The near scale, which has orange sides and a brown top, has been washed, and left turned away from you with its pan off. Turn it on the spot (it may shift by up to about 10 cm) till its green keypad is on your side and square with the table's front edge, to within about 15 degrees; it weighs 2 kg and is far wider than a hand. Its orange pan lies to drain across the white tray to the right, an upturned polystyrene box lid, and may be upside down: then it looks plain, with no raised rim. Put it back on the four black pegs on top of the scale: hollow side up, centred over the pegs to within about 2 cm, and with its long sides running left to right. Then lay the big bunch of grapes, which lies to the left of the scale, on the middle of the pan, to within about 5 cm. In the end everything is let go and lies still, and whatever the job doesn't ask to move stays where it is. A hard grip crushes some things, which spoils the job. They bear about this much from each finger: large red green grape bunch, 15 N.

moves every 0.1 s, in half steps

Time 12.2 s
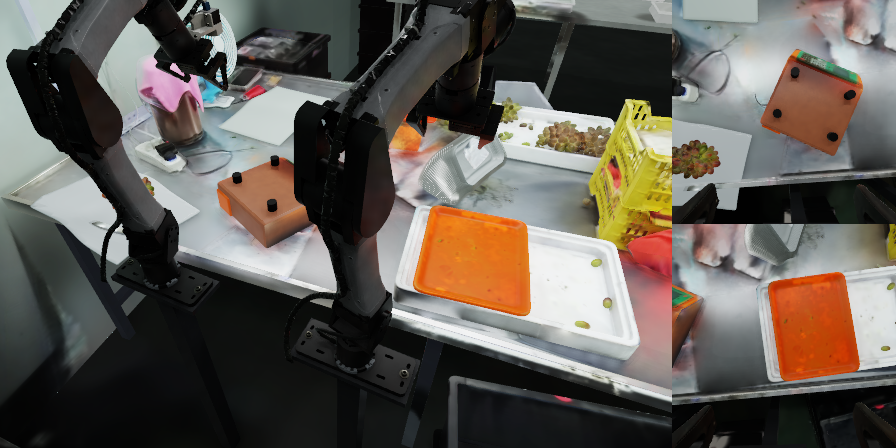C541 R550592408519589541591500458093 L434590461521588542590499457093

R483512519503488503494 L492498510500504500485
R468522538509478505494 L485496520501506498485
R451532557512466508488 L483494526501510498476
R441530567518458508491 L483490530503512497484
R451514557520464505495 L493488521504514495491
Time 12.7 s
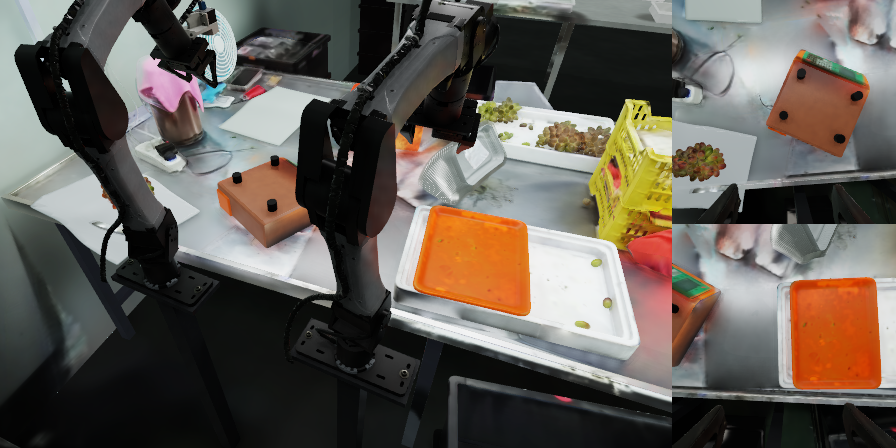C541 R544599415508589545595506471080 L431591465521589541590499456064

R450512559521464505492 L494486517504516495484
R446510564523462506492 L491486520504516495484
R451508555521466505495 L494486517504514495491
R448512558523462508491 L492490516504514495484
R446516564523460508491 L492492516502516494484
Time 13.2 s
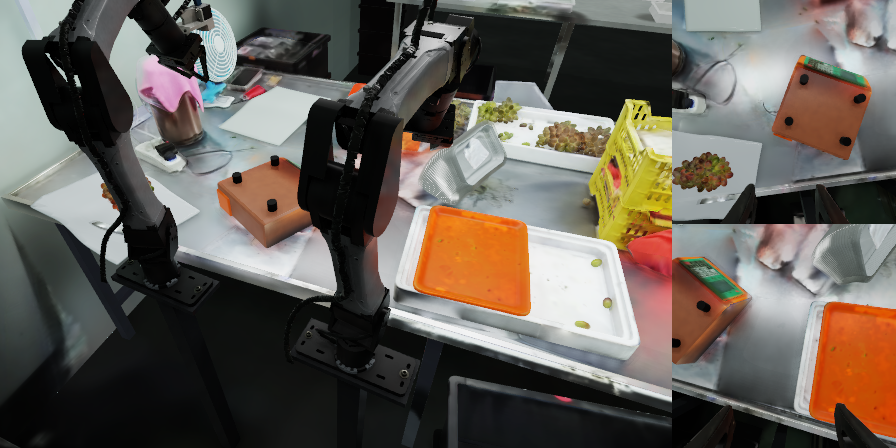C541 R536604424495585553599511491066 L428590469525587542587499451037

R451516557519464506495 L493490514502514494491
R447520562518462508492 L492494516502516494484
R446524566520460509492 L493500514502518494484
R451520557518464508495 L494498511502516494491
R446524560518462510491 L492510512504520495488
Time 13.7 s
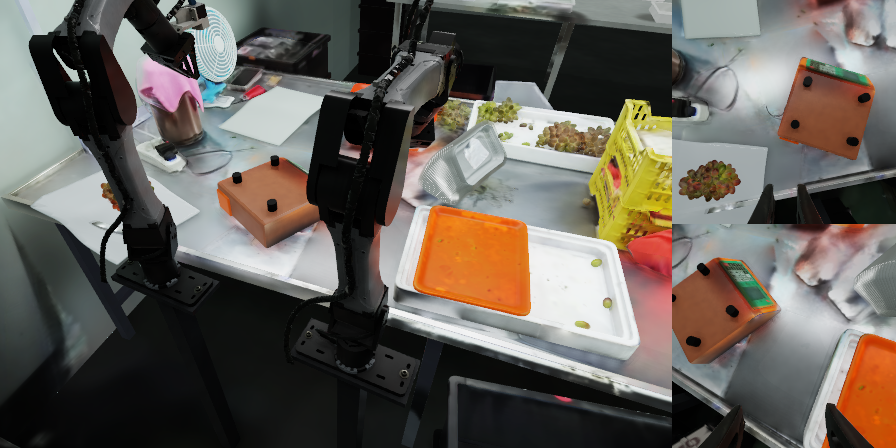C541 R527610434480580557598516512054 L424591473528587541584498446014

R443520563520460511491 L490522511504524493489
R447518556518464508495 L490524509504522493500
R445522557518462510492 L492546504505526491496
R444522559520460511492 L499560497508530490500
R448518552518462510495 L500556494510526491500
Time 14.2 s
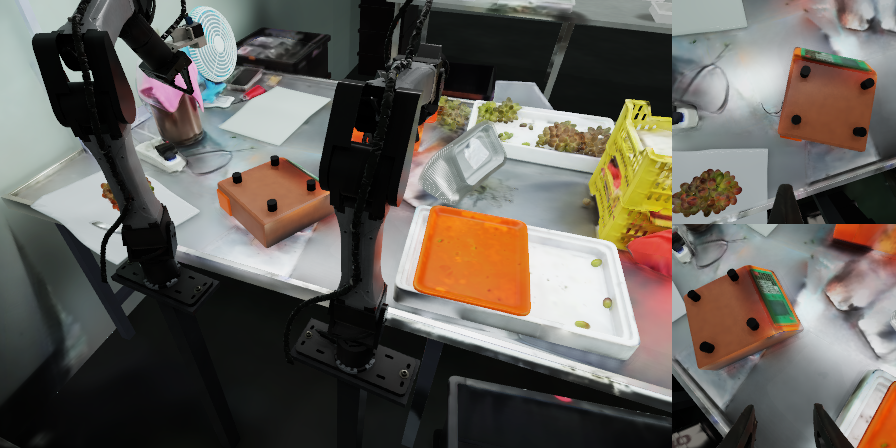C541 R519616445464574558592519533040 L421602473535587534578493438000

R443522555520460511491 L501550492515528493500
R439520555520458511491 L503544492520530492500
R445516551520462511495 L503538492518526491500
R441516554520460511492 L502546494516526491500
R442510558523458512492 L502552494518528489500
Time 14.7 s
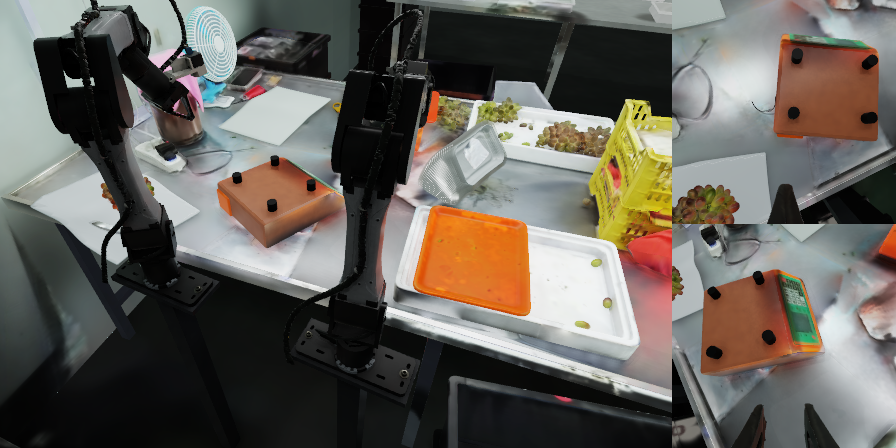C541 R510624454449568553582521553026 L419616470542585531569492429000

R447500556524462510495 L503544492516526491500
R443502556523460512491 L501548492516526491500
R440504558523458512491 L500548494518528489500
R446502551521462512495 L503548492516526491500
R443508550519460513493 L501554490514526490500
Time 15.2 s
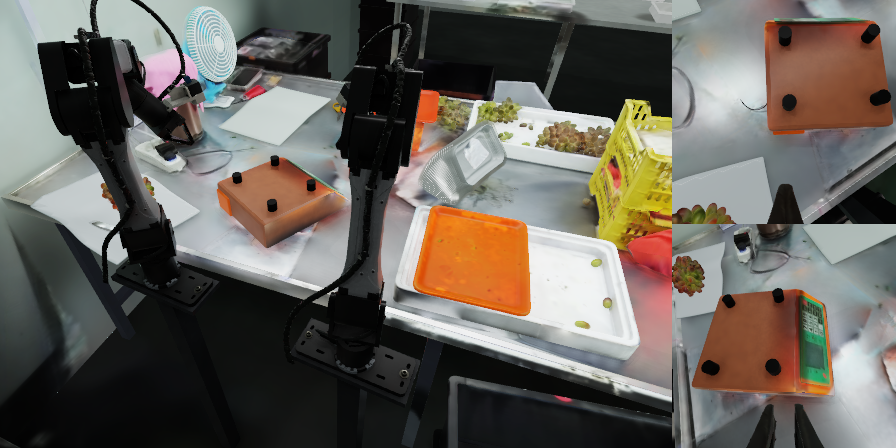C541 R502629465435560546568519571014 L417628466548583529560493420000

R441512549519458513493 L503560492515528488500
R445506544519462513500 L501556492510524489500
R446520534516460514500 L501562490510526489500
R447528526514458515500 L501564490513528487500
R456524523512462515500 L501556490510524489500
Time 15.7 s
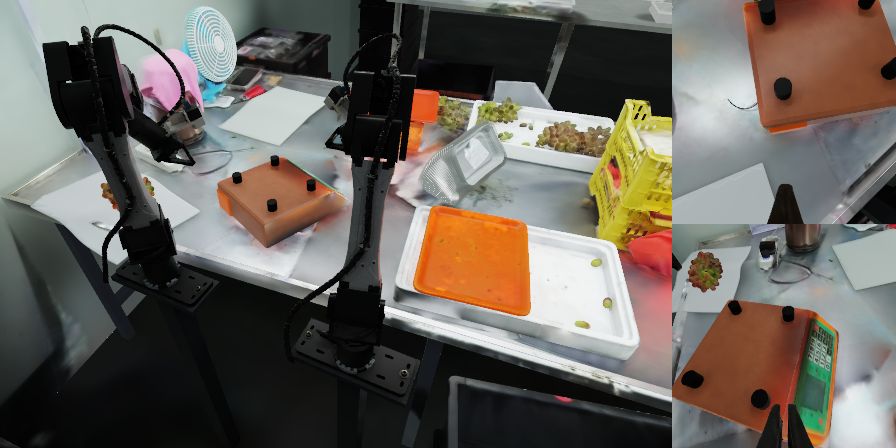C541 R495635475424553537551512585007 L415643464554580525549495413000

R463540509512460515493 L506562489509526486500
R468552493511458517493 L509564492511528487500
R474546489509462516500 L511558491511524487500
R478552484507462515500 L517558493511524487500
R482548479507466517500 L523548501511524487500
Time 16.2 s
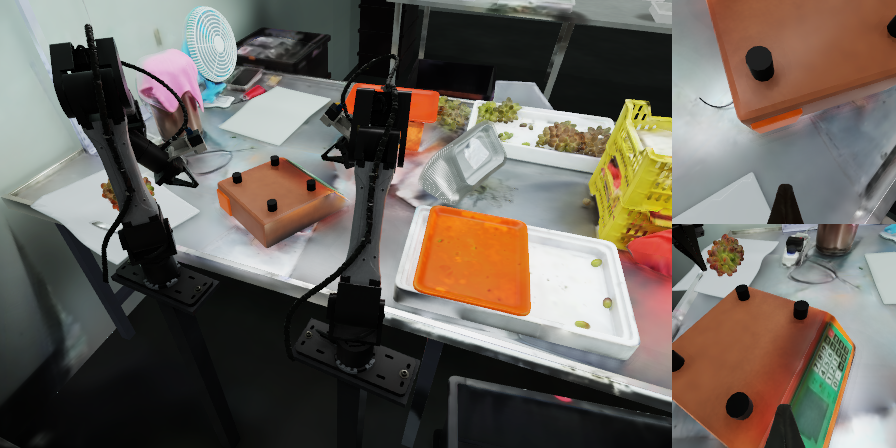C541 R492646478416549526533507594000 L414655462559578519537495407000

R484542480507468517500 L524544504511522487500
R487536476503472516500 L525538502509520486500
R487528476501476515500 L525528500506516487500
R487518476499480515500 L525520500506514487500
R488512475497484516500 L528516497505512487500
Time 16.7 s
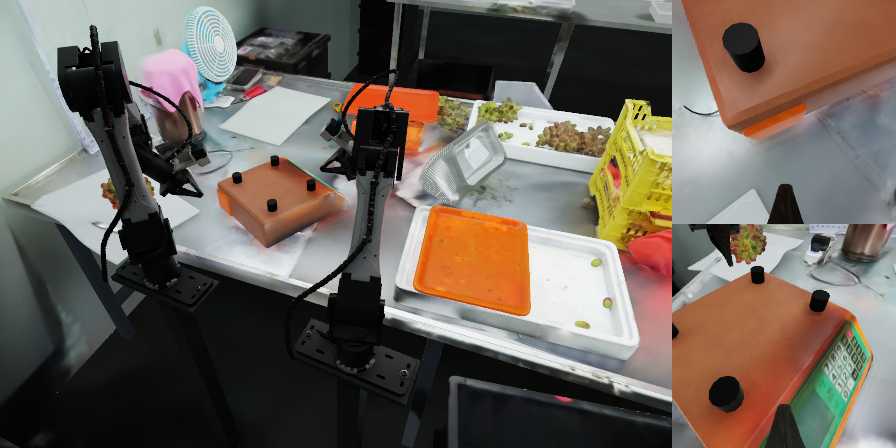C541 R491655478412545514515500599000 L415664464562577517527499404000

R489510477495486515500 L527514495503510486500
R491512478493488514500 L525512494500510487500
R490512480491490514500 L525512494498510487500
R489512477489490513500 L526510492498510487500
R490508480489492513500 L523506495498508487500
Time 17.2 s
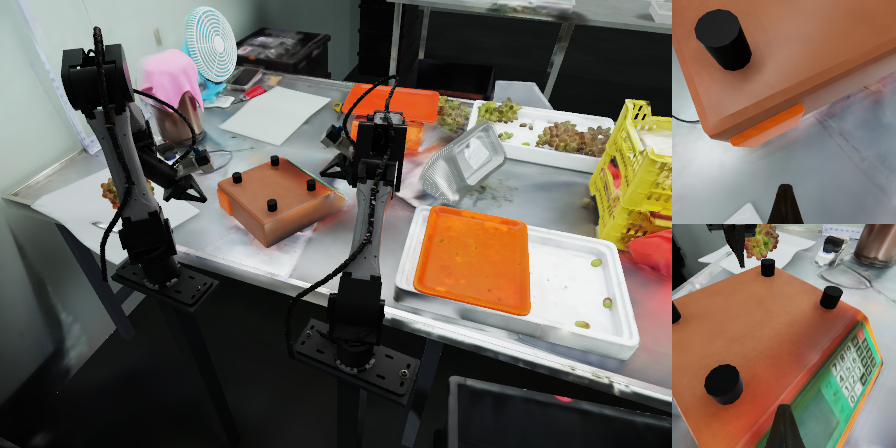C541 R491659478410543509508496600000 L417668463564576514522499402000

R490502480489496513500 L520500496500506487500
R491498478487498514500 L518494498500504487500
R491494478485500514500 L518492498500502487500
R491492482487500513500 L518492496500502487500
R491494484487500513500 L516492495498502489500
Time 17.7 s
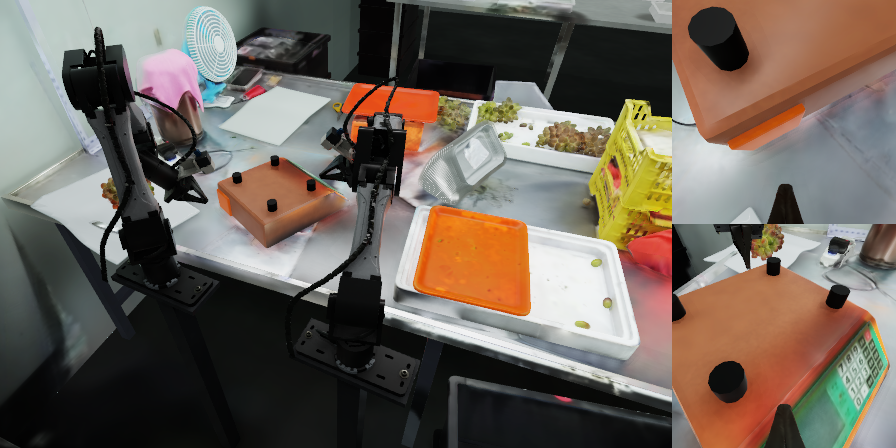C541 R490659477410542507506496600000 L417669464564575514521500402000

R492494487488502511500 L517492493498502489500
R494496487489502509500 L515492493497502490500
R495498490489502507500 L513494494496500492500
R496498492492500504500 L508496494496500494500
R498498495 L504498495
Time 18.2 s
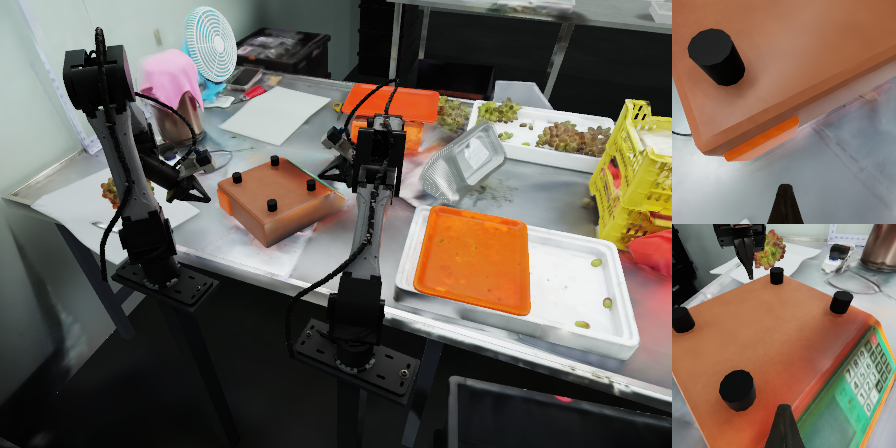C541 R490658475408538505507501600000 L419668463568572513520499402000

hold
hold
L497498503
L497500503
hold
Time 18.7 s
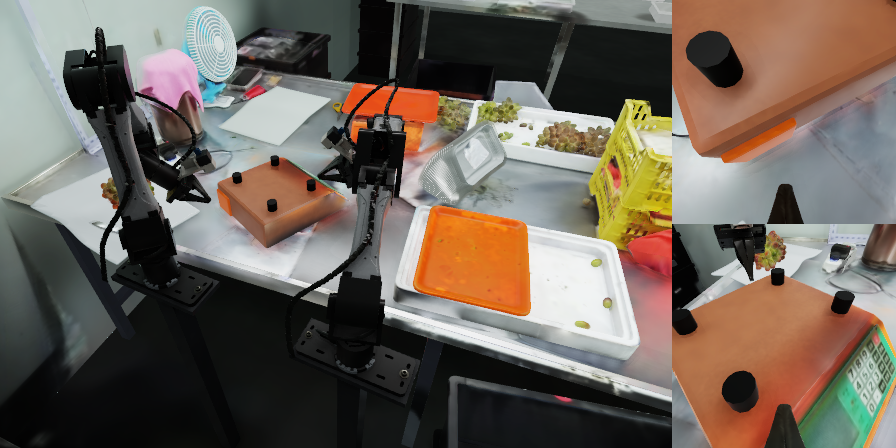C541 R489658475408538505507502600000 L420668463568572512520498402000

hold
hold
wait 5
R499506496500506500500 L503506503501490503500
R499510491500514500500 L509510505501480503500
R499506489503520499500 L513514505499472502500
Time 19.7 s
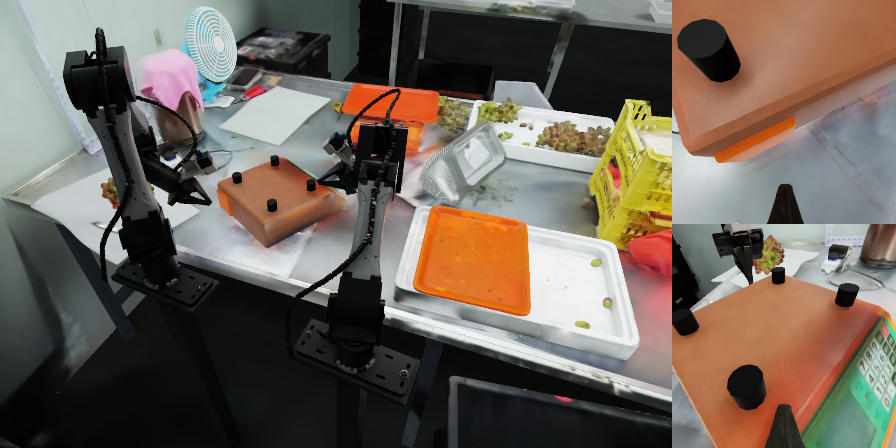C541 R489661472406534508511507599000 L421670462568572514524496403000

R504496499510520491500 L515508512503466503500
R499498508513514487500 L512498527507474504500
R494498511512510489500 L510492533507482504500
R490498505508506490500 L508490539508488503500
R485498501505502491500 L508490532508492503500
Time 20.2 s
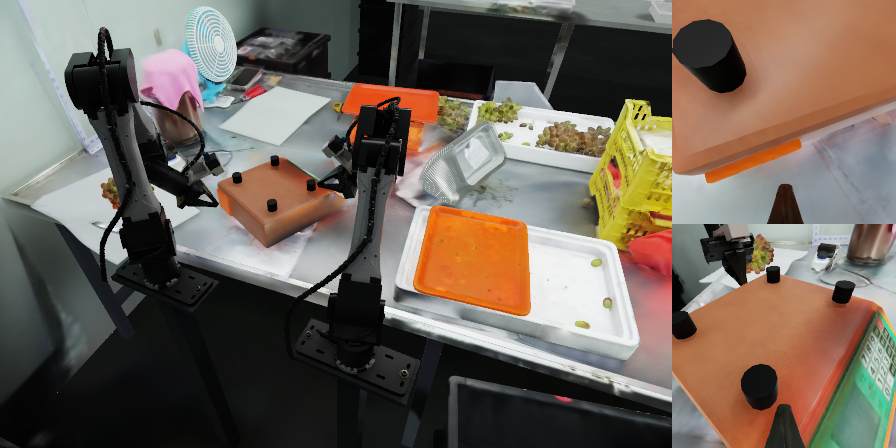C541 R489661471408535516519505598000 L424671463565573521535496406000

R476502490498498493500 L506482538515496501500
R465506479491494495500 L504474544522498497500
R457510471487492495500 L504466550527500496500
R453512465482490498500 L505460553530502493500
R456514462480490497500 L507460549527502495500
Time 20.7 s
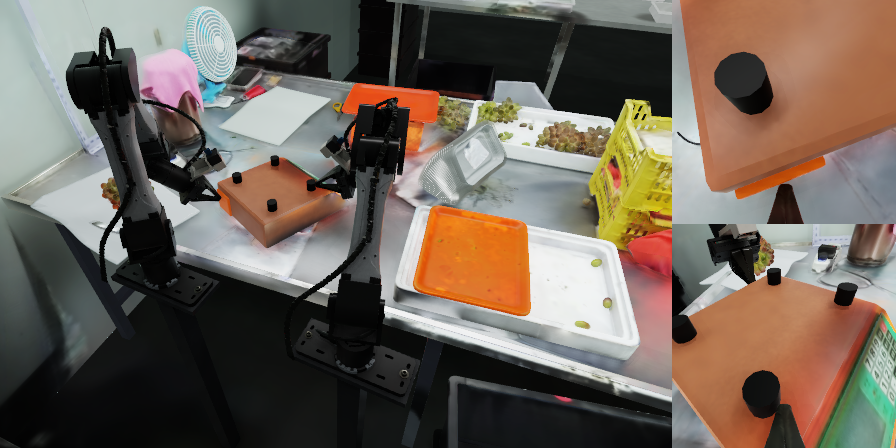C541 R488661470408535515518505598000 L425670468566571526535501406000

R451516458478490497500 L507462542525502494500
R449516453475488498500 L507466536523502495500
R443518449473488499500 L507464534523502495500
R441520444471486499500 L510462537525502494500
R436520440466486499500 L511458542528504493500
R433522435464484500500 L512452546530504491500
R428522431462484500500 L514448551532506492500
R427522429462484500500 L513448553533504490500
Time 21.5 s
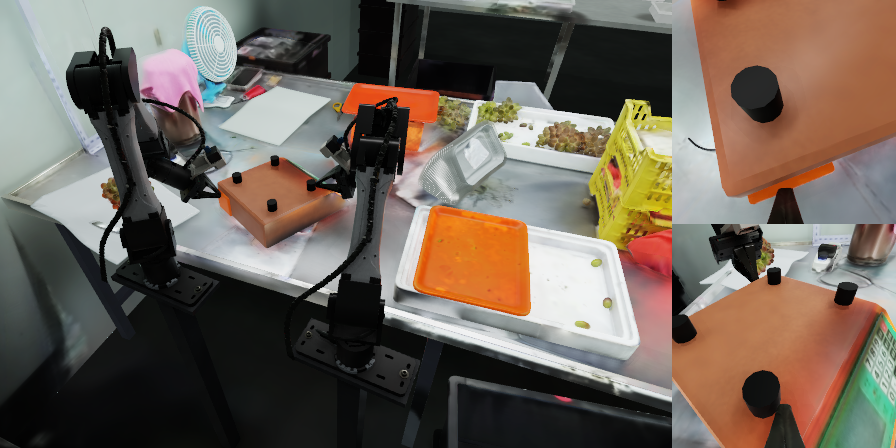C541 R488661470408535515518506598000 L425669469567569528534504406000

R426522426462484500500 L515448556533504490500
R427520424462484500500 L516448558531504489500
R425520422462482500500 L515450562531504489500
R424518419463482498500 L516450565529504489500
R424518415463482498500 L517450569530504487500
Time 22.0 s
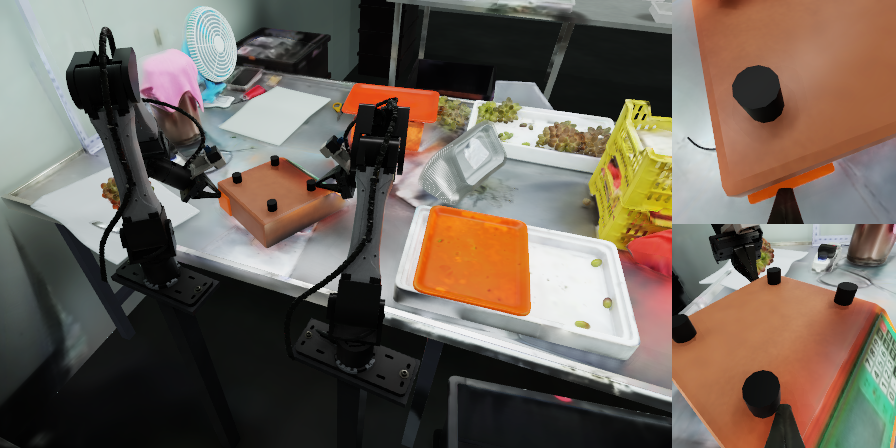C541 R488661470408535516518505598000 L425669469567569527535503406000

R420516411463482498500 L518450572530506487500
R420514411463482498500 L518452576530506487500
R418514411463480498500 L520454577530506487500
R418512413463480498500 L524454578532506486500
R416512412463480498500 L525456581532506486500
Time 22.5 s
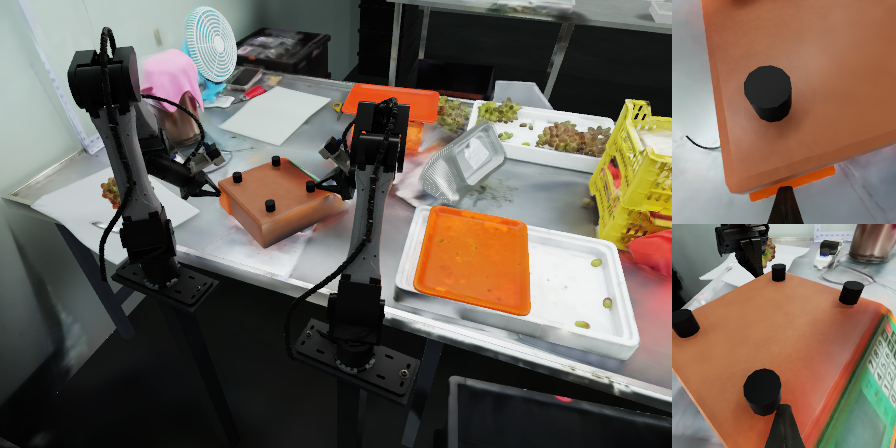C541 R488661469409537516519504598000 L425668471568569525536497407000

R415510410463480498500 L527456583534506486500
R413510409462480500500 L528458586534508486500
R411508408464480500500 L530458586536508487500
R410506410464478500500 L532460587536510487500
R408506409463478502500 L535460588539510486500
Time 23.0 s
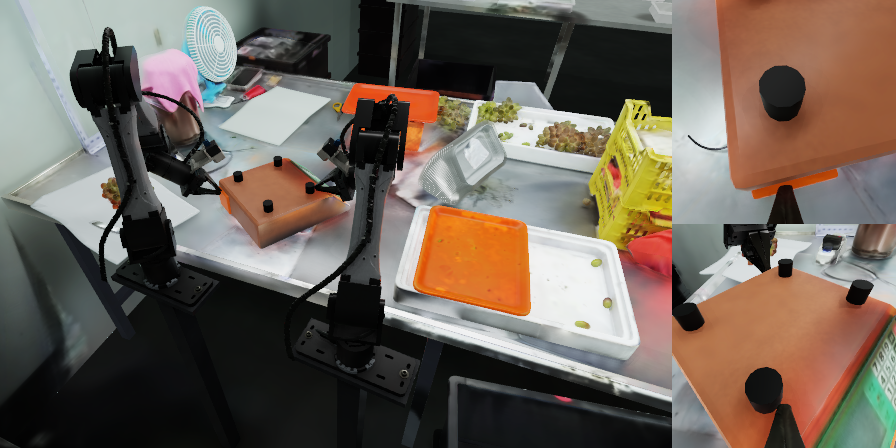C541 R488661467410540516519503598000 L425668472569569523538492408000

R408504411465478503500 L537462589539510486500
R405504408465478503500 L538462591539510486500
R500500500500500500500 L500500500500500500500
R500500500 L500500500
R492500497 L497498490
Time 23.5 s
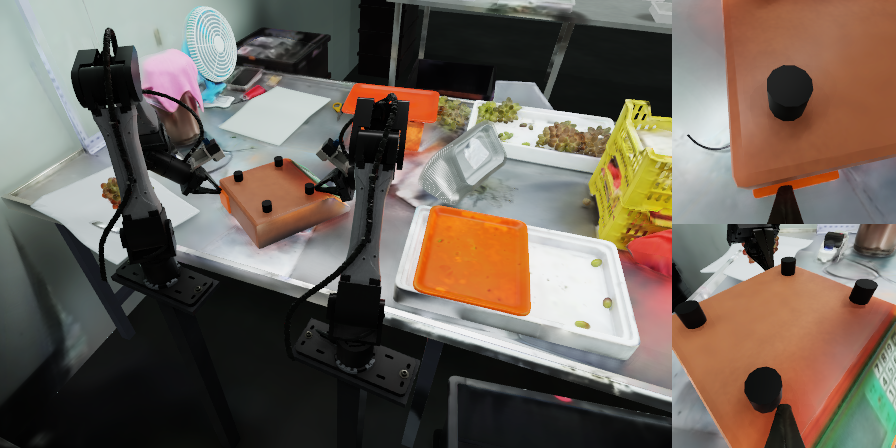C541 R488661466410541515518504598000 L424668473570568521538490408000

R491500497 L498498493
R491500497 L498498495
R491500497 L501496498
R491500497 L500494500
R491500497 L500494500
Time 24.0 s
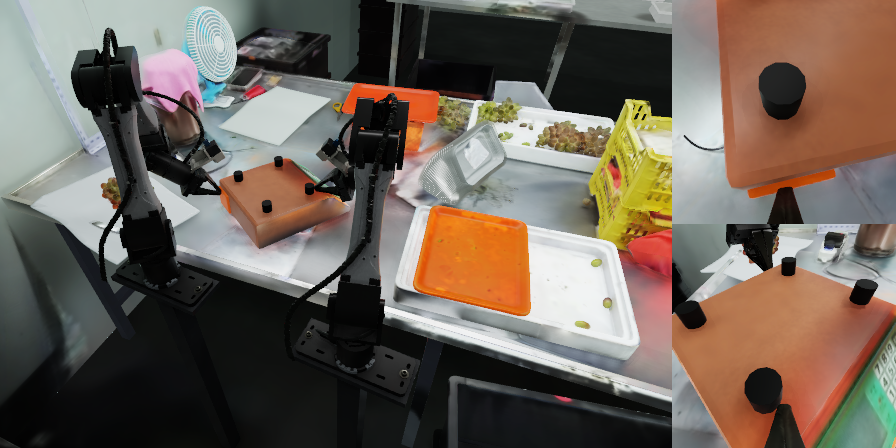C541 R488661466410541515518504598000 L425669472570568521537490408000

R492500497 L501496498
R492500497 L500494500
R493500496 L499494502
R493500496 L498492506
R495500496 L498494506
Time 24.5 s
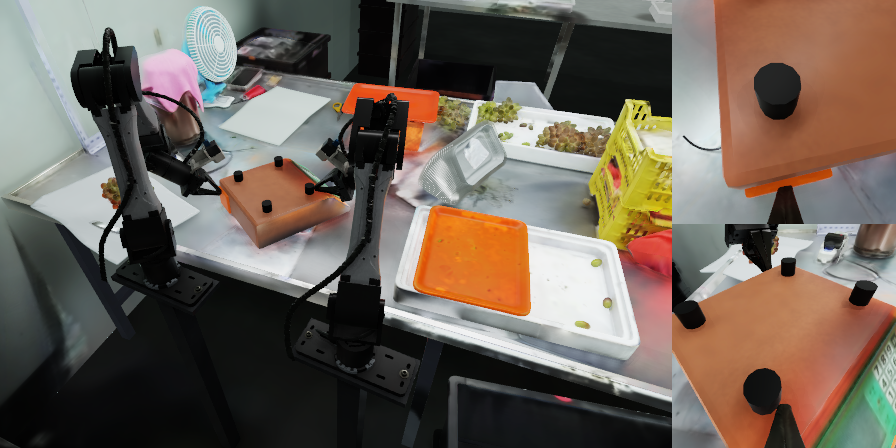C541 R487661466410541515518503598000 L425668472570568521537491408000

R495500496 L499496502
R495500496
R495500496
R496498501 L496504494501498504500
R496498507501498498500 L491510489505500510500
R496496511 L487514483508500513500
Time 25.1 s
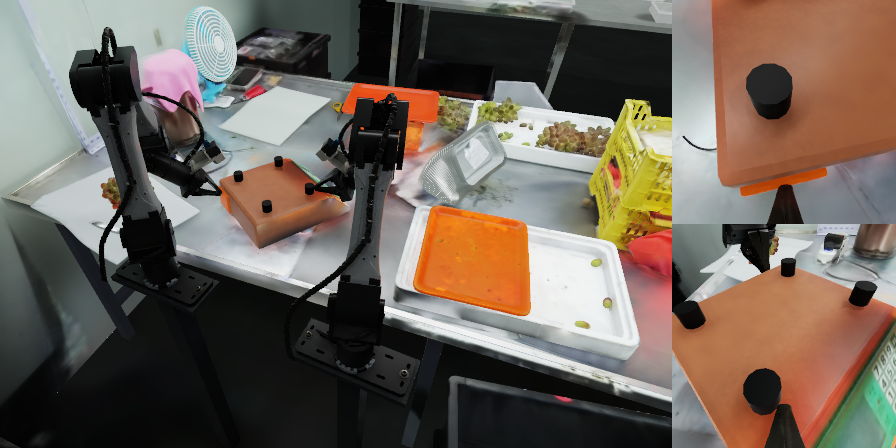C541 R487661467410541515518503598000 L425668471569568523537493407000

R496496518 L482516483509500518500
R486498504496496499500 L488508504512500515500
R477502488489496502500 L495498521516502510500
R470506475482494504500 L501488534520502505500
R459508465477492505500 L507484536519504500500
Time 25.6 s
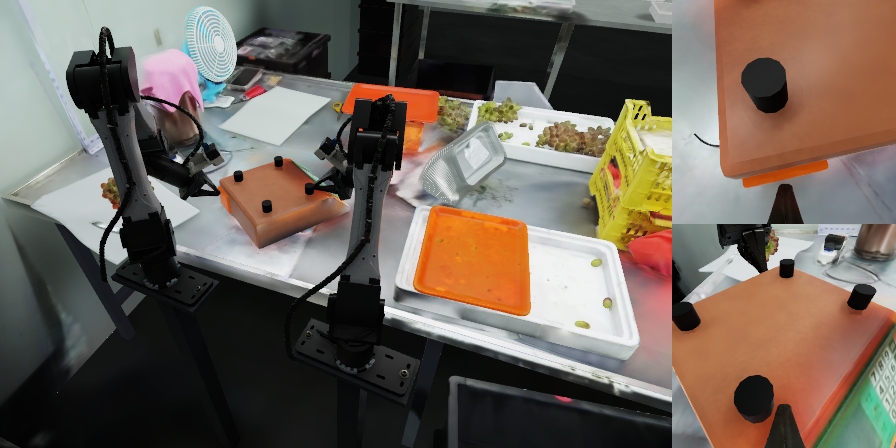C541 R486661468410541515517502599000 L424668471567569529537503407000

R456508462475490506500 L509482530518504498500
R454510457472490507500 L512482527514504496500
R449510453470490507500 L512482525512504496500
R445512450470488509500 L513482524512504496500
R441512444467488510500 L512480525514504496500
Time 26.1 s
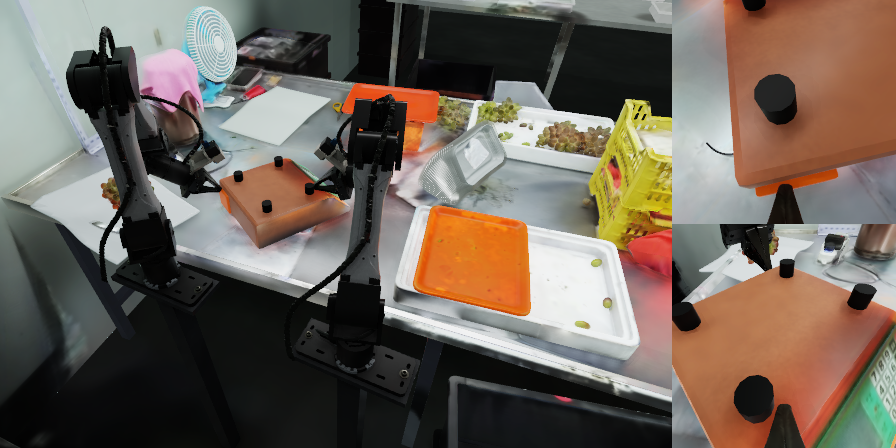C541 R486661468410541515517502599000 L425667473568567531536506407000

R436512440465486509500 L515476530516506495500
R433514435461486510500 L516472533519506494500
R428514431458486511500 L519468536522508493500
R427514429458484511500 L521468539522508491500
R424514425458484511500 L522466541522508491500
R423514423458484511500 L522466546520508490500
R423514421459484509500 L524466548520508490500
R422512418459484509500 L525468551519508488500
R420510418459482507500 L526468553519508488500
R422508420462482506500 L530470555517508487500
R422508420463482504500 L532472555516508484500
